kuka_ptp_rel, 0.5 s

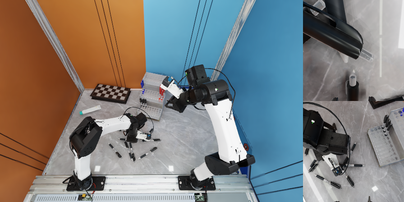R joints 19 87 125 -91 -24 -28, 264 -138 397, 36 56 -74, 83 -56 -3, 27. L joints -45 111 76 -52 -1 52, 253 62 23, 0 3 -100, -99 12 0, 30. Camera -126 -55 878, 65 0 -76, 0 -100 0

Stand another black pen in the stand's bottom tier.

R: GRIP(27.6)
L: PTP_REL {A1 -0.07, A2 -0.10, A3 -0.15, A4 0.07, A5 0.00, A6 -0.05}
L: GRIP(30.4)
